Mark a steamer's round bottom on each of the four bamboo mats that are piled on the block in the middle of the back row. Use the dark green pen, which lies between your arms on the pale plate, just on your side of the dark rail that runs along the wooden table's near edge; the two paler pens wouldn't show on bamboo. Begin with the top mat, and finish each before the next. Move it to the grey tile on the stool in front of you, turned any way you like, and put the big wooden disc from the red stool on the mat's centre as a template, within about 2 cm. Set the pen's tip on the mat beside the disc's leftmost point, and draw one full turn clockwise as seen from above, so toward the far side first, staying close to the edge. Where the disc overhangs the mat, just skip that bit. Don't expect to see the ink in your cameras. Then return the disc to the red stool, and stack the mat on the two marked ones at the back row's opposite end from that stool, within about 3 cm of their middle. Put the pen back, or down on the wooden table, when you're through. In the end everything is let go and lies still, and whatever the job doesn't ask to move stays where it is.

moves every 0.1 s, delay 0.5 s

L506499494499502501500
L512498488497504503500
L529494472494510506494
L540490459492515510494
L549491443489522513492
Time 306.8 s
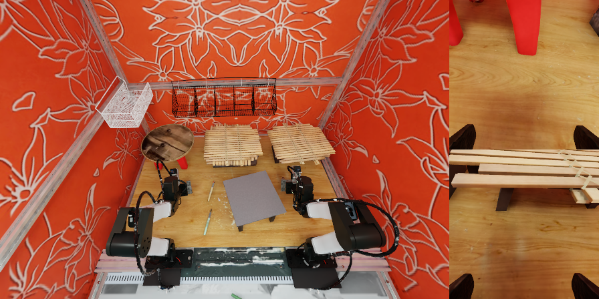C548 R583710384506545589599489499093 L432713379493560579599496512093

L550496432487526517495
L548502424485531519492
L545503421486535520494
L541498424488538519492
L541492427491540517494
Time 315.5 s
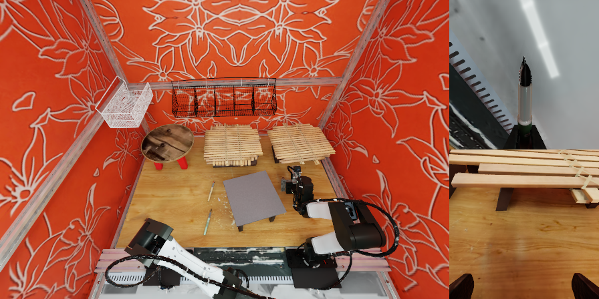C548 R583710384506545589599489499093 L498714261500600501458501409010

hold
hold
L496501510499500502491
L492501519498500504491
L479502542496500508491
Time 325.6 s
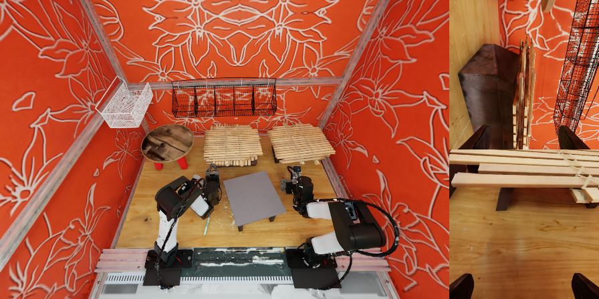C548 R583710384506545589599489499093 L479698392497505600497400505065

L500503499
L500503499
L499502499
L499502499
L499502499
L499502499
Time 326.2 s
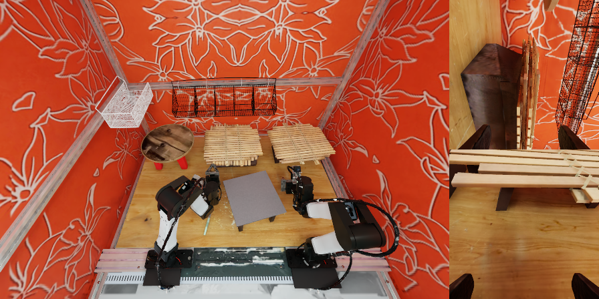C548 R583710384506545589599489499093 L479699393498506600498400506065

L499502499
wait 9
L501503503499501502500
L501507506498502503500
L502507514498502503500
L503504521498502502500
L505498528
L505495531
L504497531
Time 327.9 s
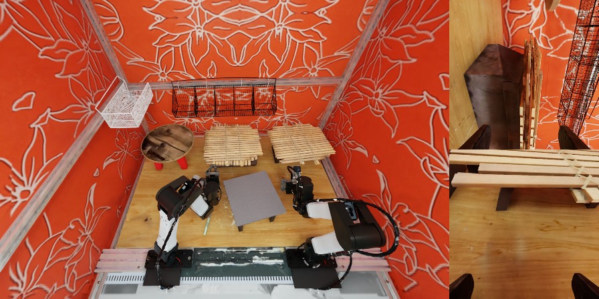C548 R583710384506545589599489499093 L478700393499508600500400508065

L504499531501501499500
L503504525500501500500
L503508520499501500500
L500519509495501502489
L498531501492500505489
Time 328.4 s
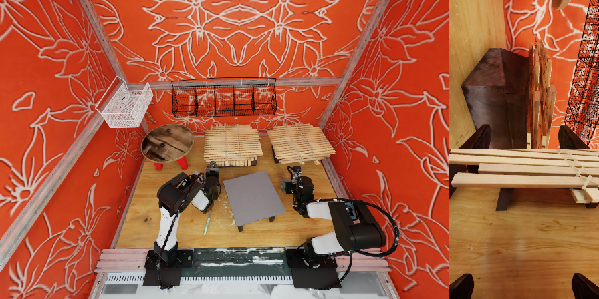C548 R583710384506545589599489499093 L477702402498510600502400510065

L498527495492500505491
L497521492492499504500
L497521486492499505500
L496522481492499505500
L496521474492499505500
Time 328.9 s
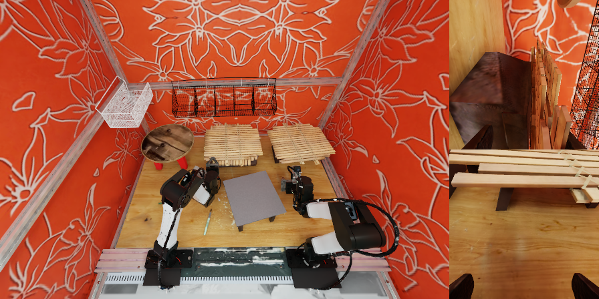C548 R583710384506545589599489499093 L477703408498509600501400509055

L497520470492499505500
L498519468492499505500
L498518469493499504500
L499518471493499504500
L499518474493499505500
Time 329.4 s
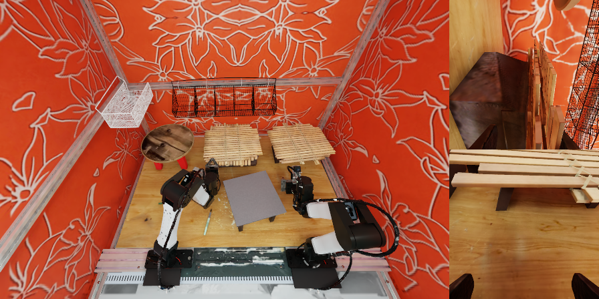C548 R583710384506545589599489499093 L476703405498507600500400507052

L499517480492500505493
L499518485491500506493
L501509493493500505480
L503501499494500503483
L503498500495500503476
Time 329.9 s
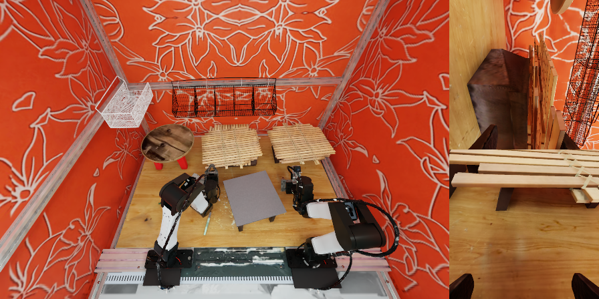C548 R583710384506545589599489499093 L477703395498507600500400507052

L503495501496500502484
L504495501497501501487
L504496501498501501495
L504497501499501500489
L504498502500500499491
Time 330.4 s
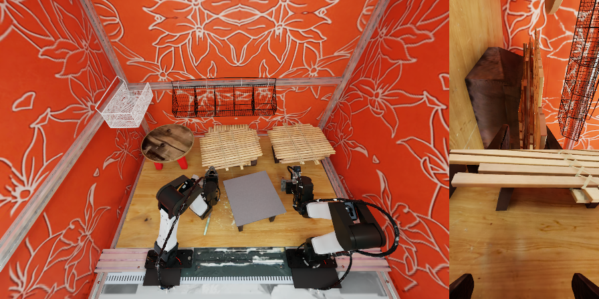C548 R583710384506545589599489499093 L477699393498506600500400506023

L504499502500500500494
L504495501501500499494
L504487501503500499495
L504479501505501499495
L504467501506501499495
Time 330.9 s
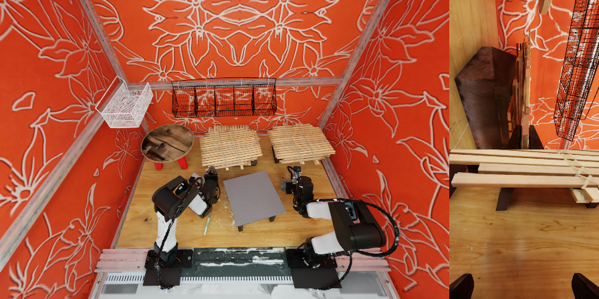C548 R583710384506545589599489499093 L477696393498505600499400505007

L504455501507500499495
L504449501506500499495
L504446502506500497495
L505448502507501495495
L506451503508501493495
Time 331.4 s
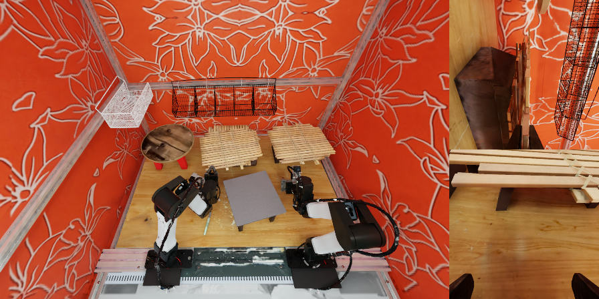C548 R583710384506545589599489499093 L477695393498504600500400504007

L505460502508500493495
L505465502508500492495
L505465502509500492495
L505463502510501491495
L505461503510500490495
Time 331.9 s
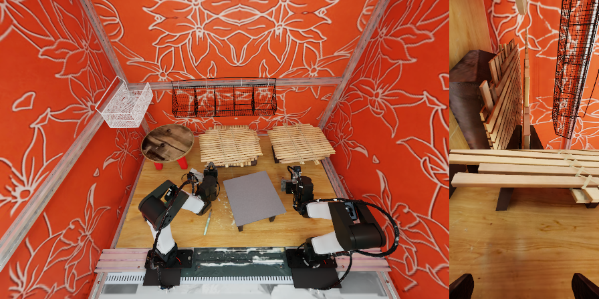C548 R583710384506545589599489499093 L477686393498506600505400506007

L506461502510500490495
L505464502510500491495
L502475501507500492495
L499488500504500495495
L498496500502499497495
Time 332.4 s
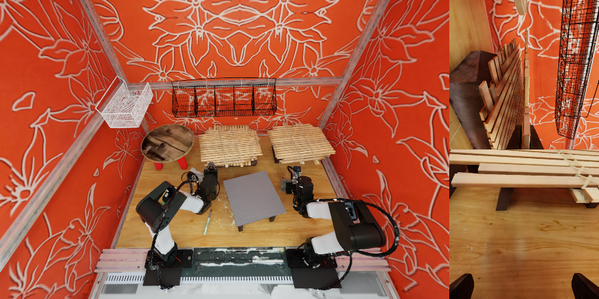C548 R583710384506545589599489499093 L477687393498508600507401508007

L498498500
L499498500
L499500500
hold
hold
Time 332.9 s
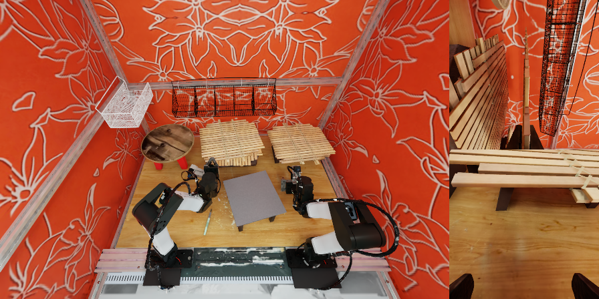C548 R583710384506545589599489499093 L479678393499500600500400500007

L500502501
L500503501
L500503501
L501503500
L501503500
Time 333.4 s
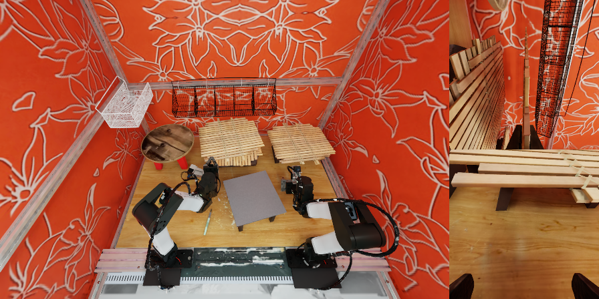C548 R583710384506545589599489499093 L478677393498499600498400499007

L500502499499504501495
L499502498499508502495
L498501493499517503495
L496500488499525503495
L498500484500533504495
L505501481499538505495
L512505479498543506495
L516507476498545507495
L519509473498547506495
L521511470497548506495
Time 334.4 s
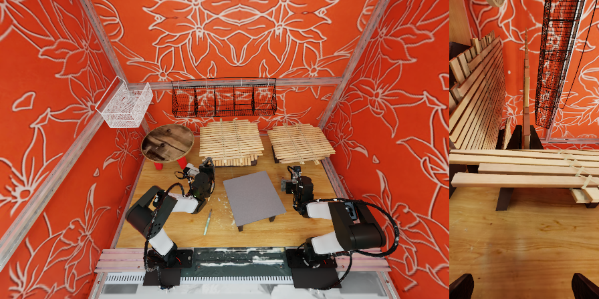C548 R583710384506545589599489499093 L473676392513498599498400498007

L524512467497550505495
L525510466498552504495
L530508468499554503495
L531509468499554503495
L533510468498550502495
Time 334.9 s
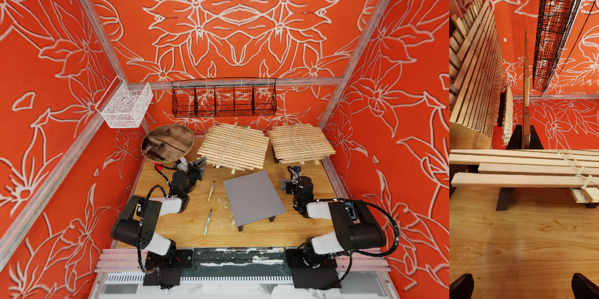C548 R583710384506545589599489499093 L471675389554499584501400498007

L531511468498545502495
L525523472494536501495
L520535476491528501495
L513545479488518501495
L507547482488510501495
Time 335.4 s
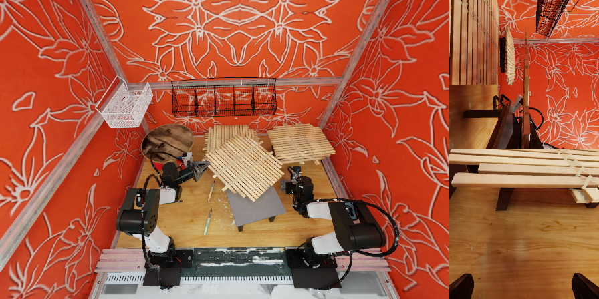C548 R583710384506545589599489499093 L478675383591500541502400496007

L502538487490505501495
L501535488490503501495
L501524492492503501495
L502516495494503501495
L502509495498503501495
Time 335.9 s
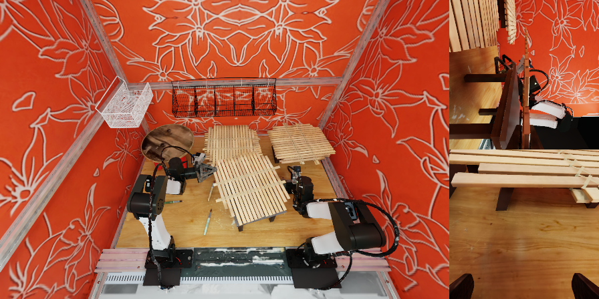C548 R583710384506545589599489499093 L485683377599501512501400498007

L502503495502503501495
L501503495502503501540
L502503495501503501540
L502504495500503501540
L501506494497502501524
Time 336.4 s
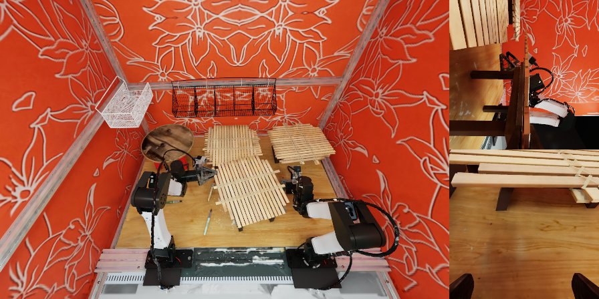C548 R583710384506545589599489499093 L485687377599501511501400500007

L501507494496502501516
L501508494496502501505
L501507495495502501500
L501507495495501501500
L501507496495501500500
L501506497496501500500
